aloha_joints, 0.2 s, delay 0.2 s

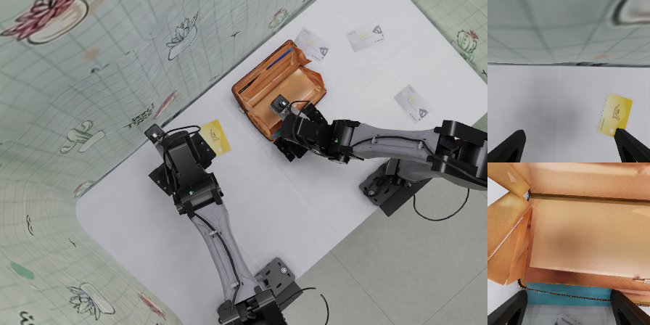R joints 33 78 31 -15 10 25, 253 -93 22, 47 10 -87, 11 -99 -6, 86. L joints -16 86 63 -38 -8 -15, 363 157 126, 50 1 -87, 2 -100 0, 91. Camera 173 115 1280, 7 -5 -100, -65 -76 0
[-0.276, 1.498, 1.107, -0.663, -0.135, -0.261, 0.99, 0.575, 1.361, 0.546, -0.267, 0.181, 0.444, 0.93]

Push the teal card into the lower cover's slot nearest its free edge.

[-0.276, 1.498, 1.107, -0.663, -0.135, -0.261, 1.00, 0.594, 1.362, 0.542, -0.259, 0.222, 0.488, 0.86]
